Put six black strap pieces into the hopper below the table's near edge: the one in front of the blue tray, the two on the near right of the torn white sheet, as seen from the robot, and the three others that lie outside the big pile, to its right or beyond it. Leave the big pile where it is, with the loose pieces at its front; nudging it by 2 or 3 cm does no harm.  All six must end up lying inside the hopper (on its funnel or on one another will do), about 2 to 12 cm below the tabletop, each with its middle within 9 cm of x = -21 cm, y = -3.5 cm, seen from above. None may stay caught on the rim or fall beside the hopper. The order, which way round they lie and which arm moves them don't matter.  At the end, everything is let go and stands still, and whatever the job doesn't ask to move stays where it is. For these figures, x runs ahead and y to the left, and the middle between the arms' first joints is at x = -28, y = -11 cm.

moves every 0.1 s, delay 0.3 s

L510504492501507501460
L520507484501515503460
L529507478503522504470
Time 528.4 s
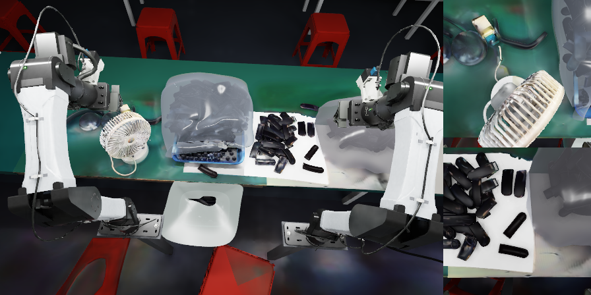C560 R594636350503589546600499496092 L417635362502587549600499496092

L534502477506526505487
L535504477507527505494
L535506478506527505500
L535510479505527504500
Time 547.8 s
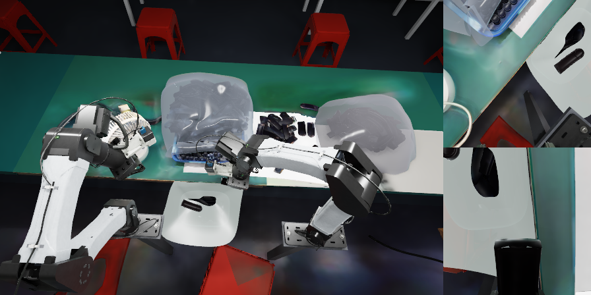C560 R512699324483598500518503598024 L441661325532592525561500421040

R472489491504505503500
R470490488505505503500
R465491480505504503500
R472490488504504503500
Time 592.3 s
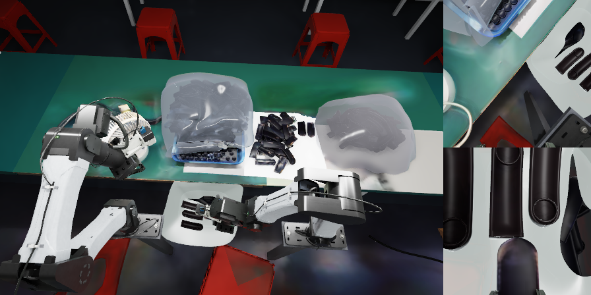C560 R495721301450584520519488597030 L441661325532592525561500421041

hold
hold
R502485501
R504470501500502500500
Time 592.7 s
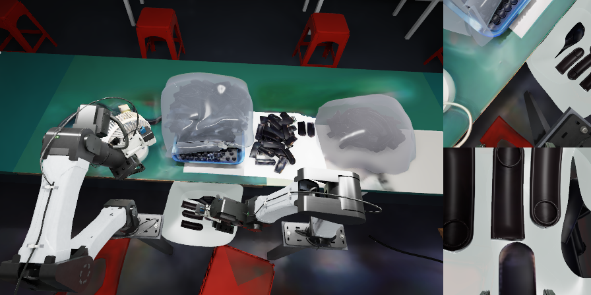C560 R495721301450584519519489598037 L441661325532592525561500421041

R504447506499509503500
R499428511498515507500
R506428521498520508500
R515434531498524509500
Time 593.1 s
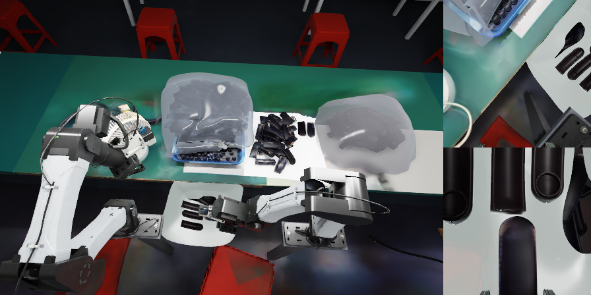C560 R503715300459590518521490597037 L441661325532592525561500421041

R524453536499523507500
R524466536499520507500
R524475533500518505500
R518483523500512504500
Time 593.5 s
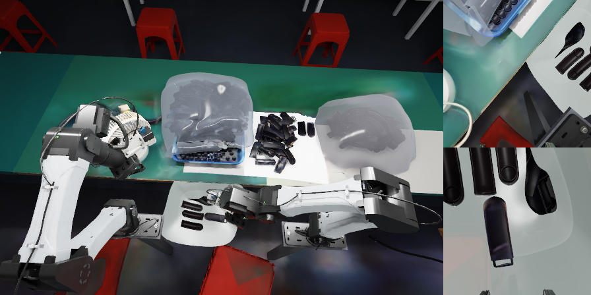C560 R511701305462590522539494592037 L441661325532592525561500421041

R521488520499511502500
R528491522498512501500
R535491526498513501500
R524492518499509502500
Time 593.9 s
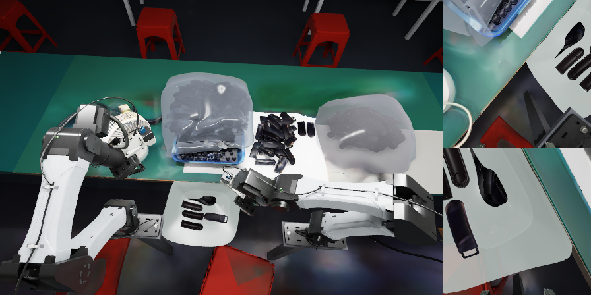C560 R518695313464589527553496585037 L441661325532592525561500421041

R524493517499507501500
R529494519498508500500
R535493524498510499500
R524493517500506500500
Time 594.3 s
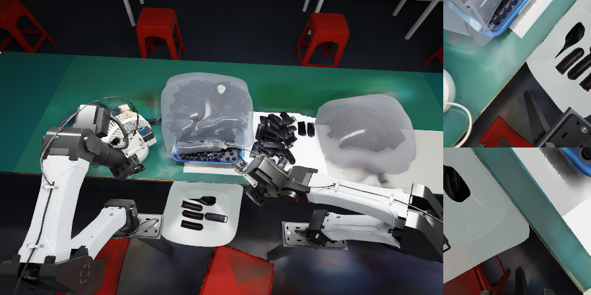C560 R528694319468590529565499576037 L441661325532592525561500421041

R523492517500505501500
R526490521500507501500
R532489526500509500500
R520488520501505501500
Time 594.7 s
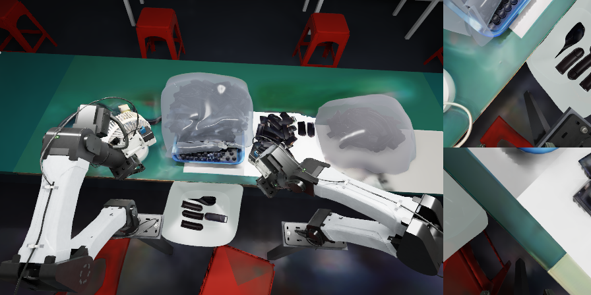C560 R539693326474592529575500566037 L441661325532592525561500421041

R518485523502504502500
R520483528502506502500
R527483533501509501500
R518485525502505500500
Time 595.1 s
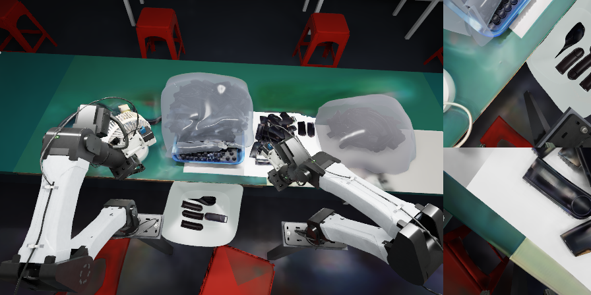C560 R549694331479594528583502556037 L441661325532592525561500421041

R518484526502504500500
R522484529501506500500
R529484536501509500500
R520485528502506500500
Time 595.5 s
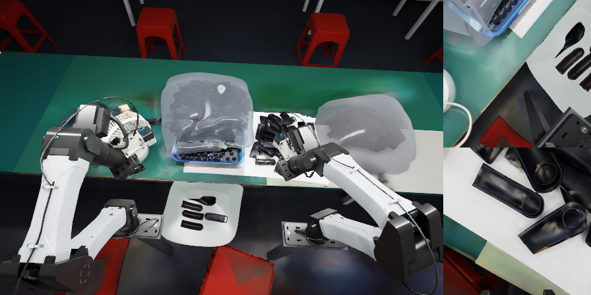C560 R558692337483595528589503546037 L441661325532592525561500421041

R520485528502505500500
R523485531502507500500
R529484537501510499500
R521486528502506499500
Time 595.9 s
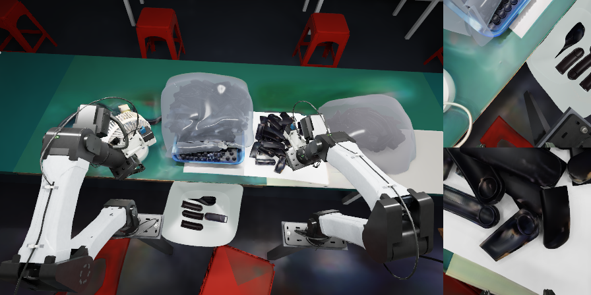C560 R567691346487596526594504533037 L441661325532592525561500421041

R522486529502507499500
R526486532501509498500
R532485538501511498500
R524487529502508498500
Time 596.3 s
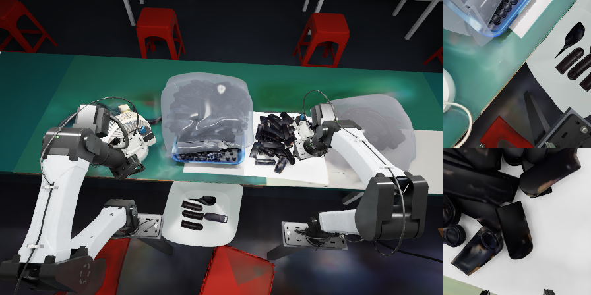C560 R574690352490596525597504524037 L441661325532592525561500421041

R526487529501509497500
R529487532500511497500
R535487539500514497500
R528489529501511497500
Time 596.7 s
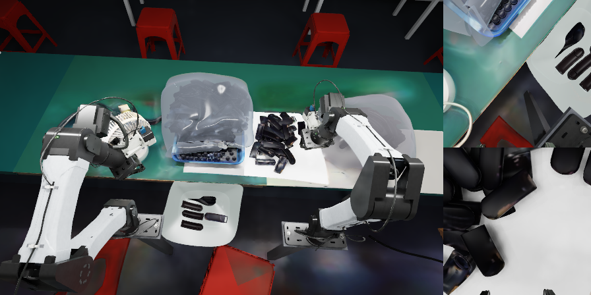C560 R581689360492597523599504515037 L441661325532592525561500421041

R526495529501511497500
R524501530501512496500
R526505533500513496500
R524504529500512496500
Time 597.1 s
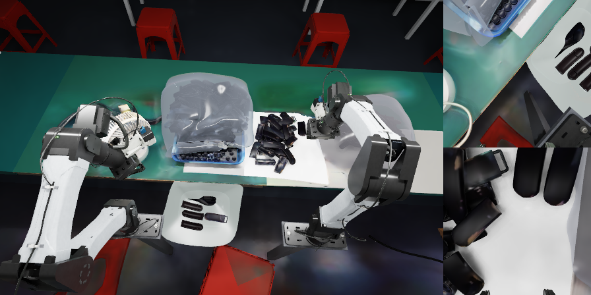C560 R589688370495598521600504503037 L441661325532592525561500421041

R520502526502510497500
R515501522503507497500
R513502519503505497500
R512502517504504497500
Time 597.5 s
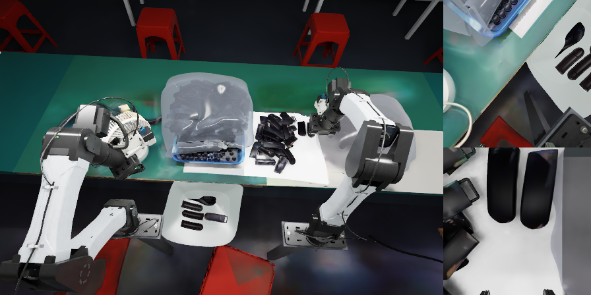C560 R594693377499599517600503492037 L441661325532592525561500421041

R511500516504504497500
R511499515503504497500
R511500514502503497500
R511499515503503497500
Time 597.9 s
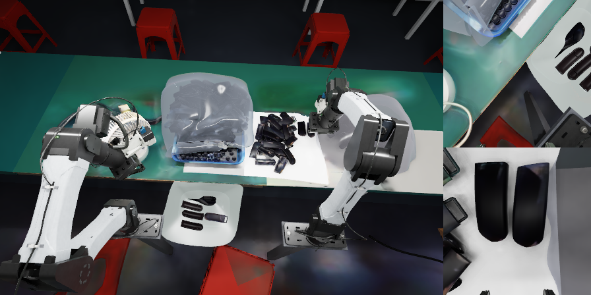C560 R595696380499599517599502490037 L441661325532592525561500421041

R511497516504503497500
R510495514504502497500
R510493513504502497500
R509492511504502497500
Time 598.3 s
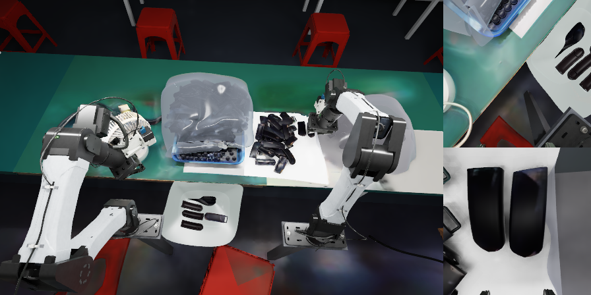C560 R595699381500599516599502488037 L441661325532592525561500421041

R509492511504502497500
R509492511504502497500
R509492511504501497500
R508493509503501498500
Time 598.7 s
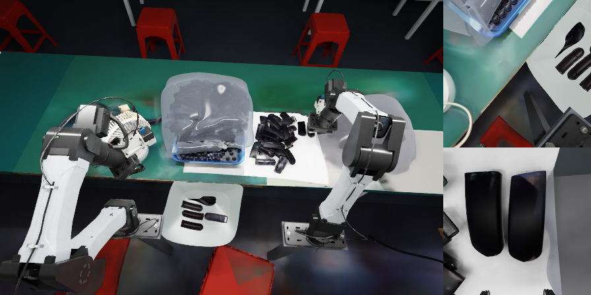C560 R595699381500599516599502488037 L441661325532592525561500421041

R506496505
R504499502
hold
hold
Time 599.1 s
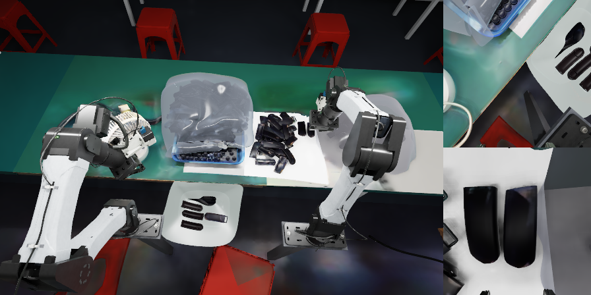C560 R597697384502598519599500486037 L441661325532592525561500421041

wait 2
R501506508
R502511515500501500500
R502514517
R501513513500502500500
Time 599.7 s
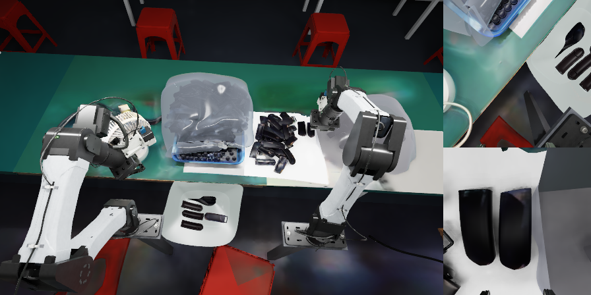C560 R598697384503598519599500486037 L441661325532592525561500421041

R501509511
R500506510
R500505509
R500505508500502500500
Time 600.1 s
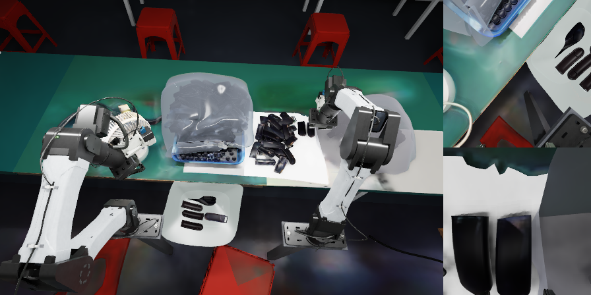C560 R599702390503598519599500485037 L441661325532592525561500421041

R500505507
R500505507
R499505506
R499503504
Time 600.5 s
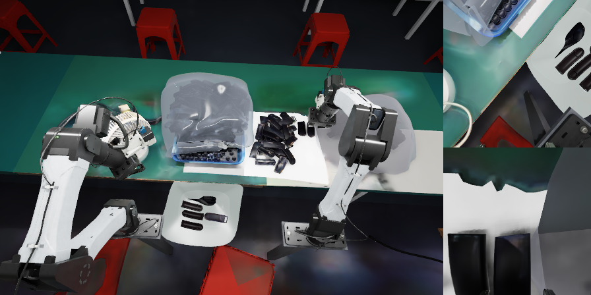C560 R599704392503598519599500485037 L441661325532592525561500421041

R499502501
hold
hold
hold
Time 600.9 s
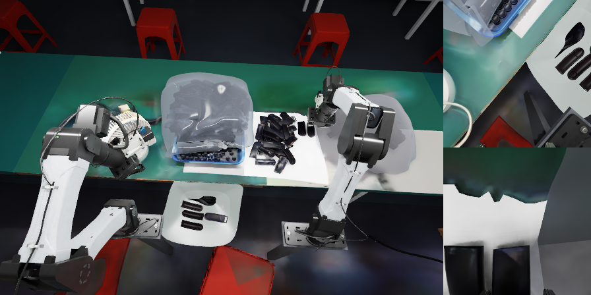C560 R600705394503598519599500484037 L441661325532592525561500421041

hold
hold
hold
hold
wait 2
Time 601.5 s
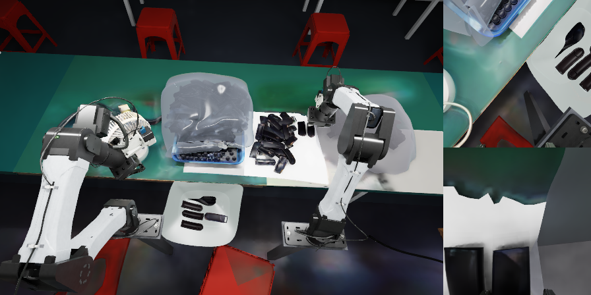C560 R600705394504598520599500483037 L441661325532592525561500421041

R498504500
R498508501
R499511501
R499514499
R498513498
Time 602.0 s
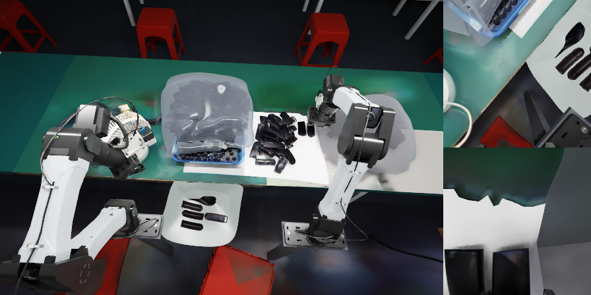C560 R600706395504598521599500483037 L441661325532592525561500421041

R498512497
R498513496
R498514495
R498513493497500501500
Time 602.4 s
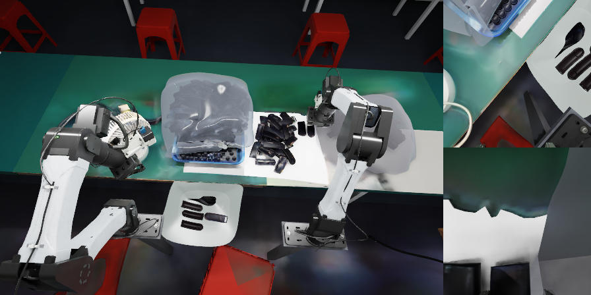C560 R600708396504598522598500483037 L441661325532592525561500421041

R498512493496500501500
R498512492496500501500
R498512492496500501500
R498512492496500501500
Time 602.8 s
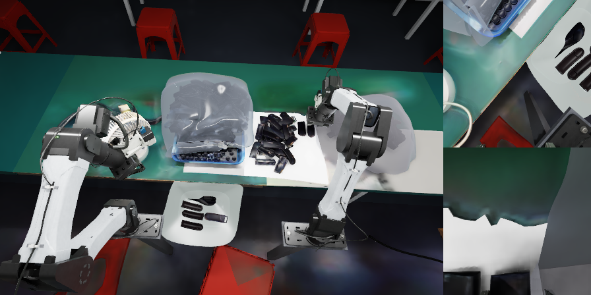C560 R600708397504597523598500482037 L441661325532592525561500421041

R498512492496500501500
R498511492496500500500
R499511492496500500500
R500508492497500499500
R499502495
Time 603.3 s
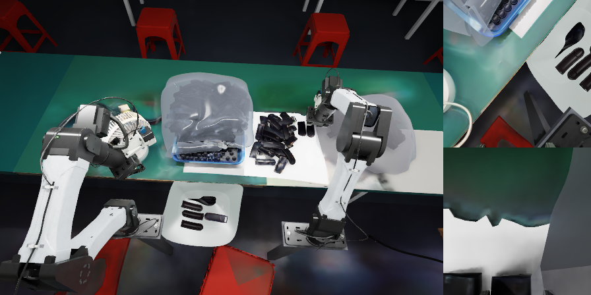C560 R600710397503598522598501482037 L441661325532592525561500421041

R499502495
R499502495
R499502495
R500502495
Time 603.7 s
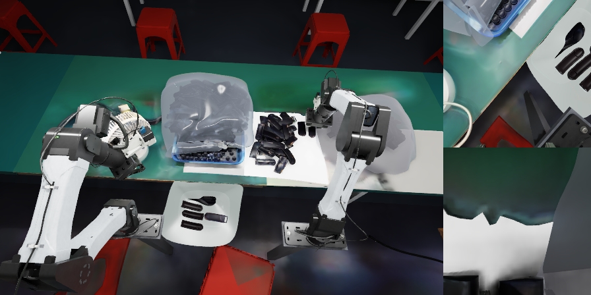C560 R600711396503598521598501482037 L441661325532592525561500421041

R499502495
R499502495
R499502495
R499502495
R499502495
R500502495498500500495
R499502495498500500495
R499502496499500500490
R499502496499500500490
R499503495498500500490
R499503495498500500490
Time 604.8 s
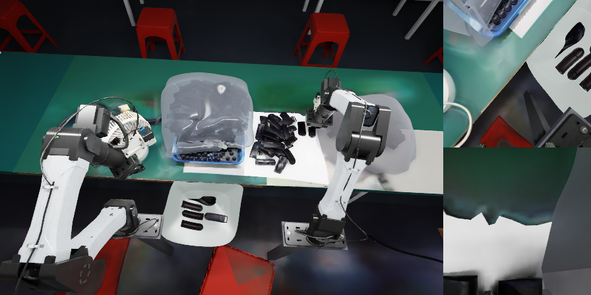C560 R600711396504598521598500482030 L441661325532592525561500421041

R499502496499500500495
R499502496499500500495
R499503495498500500495
R499503496498500500505
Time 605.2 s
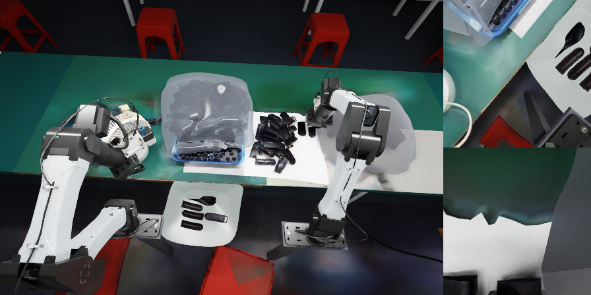C560 R600711396504598521598500482027 L441661325532592525561500421041

R499502496
R499502496
R499502496
R499502496
R499502496
R499502496
R499502496
R499502496
R499502496
R499502496
R499502496
R499502496
R499502496
R499488497
R499473499
R495453495500495500500
R491435500505490500500
R485433499511486500500
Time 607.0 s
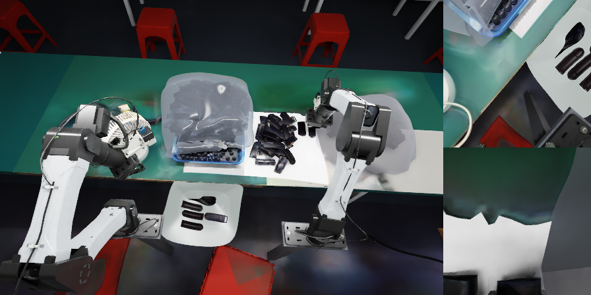C560 R600710393503599515598500482027 L441661325532592525561500421041

R478435497516483500500
R472446486514482501500
R478464489510486501500
R478475487508486501500
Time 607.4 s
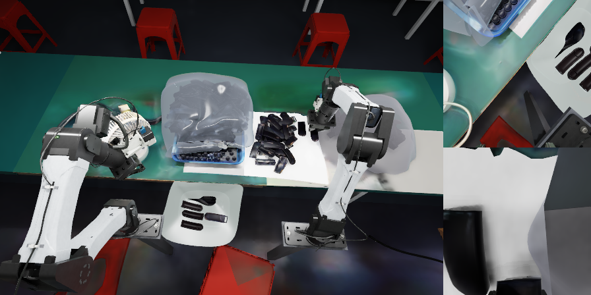C560 R597701386502599511599499489027 L441661325532592525561500421041

R476478482508485502500
R471475474508483502500
R477472487510486503500
R477473488510486503500
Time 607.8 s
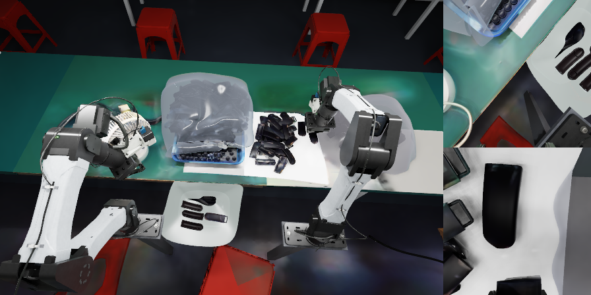C560 R591699377501599511600498501027 L441661325532592525561500421041

R475478483510485503500
R469479475508483503500
R475477486509487503500
R475478488509487504500
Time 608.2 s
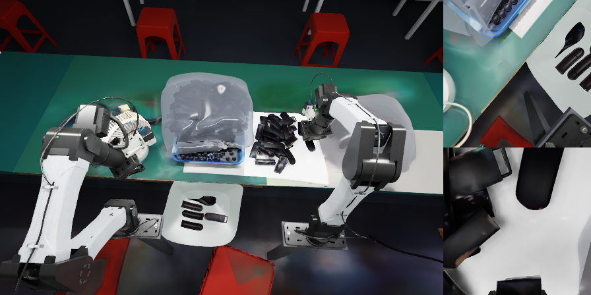C560 R584697368500599511599499513027 L441661325532592525561500421041

R472481483508486504500
R466481476508483504500
R472480487509487504500
R471481488508487504500
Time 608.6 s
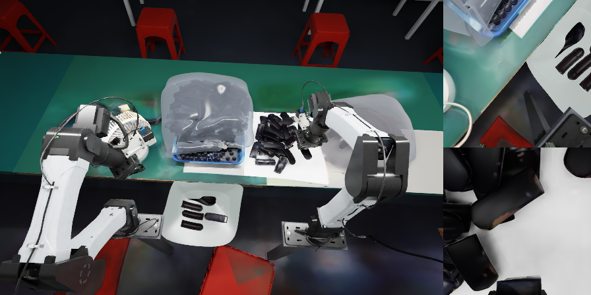C560 R578696359498599511597499525027 L441661325532592525561500421041

R468484485507487504500
R462485480507485505500
R471484488507489505500
R469484490507490505500
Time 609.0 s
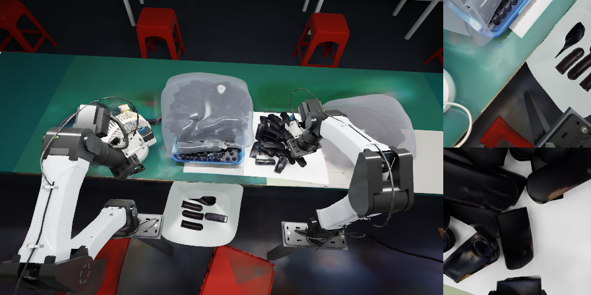C560 R569696352496599512592499538027 L441661325532592525561500421041

R464486489506489505500
R457486485506487505500
R468485492506492505500
R467486495506492505500
